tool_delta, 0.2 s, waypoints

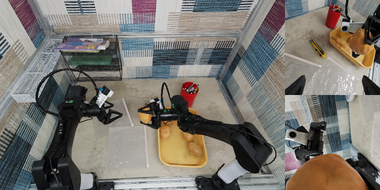R 0 651 404, -99 13 2, 13 97 -19, 79. L -133 633 428, 79 50 34, 54 -32 -78, 94. Camera 885, 0 77 64, 100 0 0

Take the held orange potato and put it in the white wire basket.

R497463516520496492459 L512529499482499503500
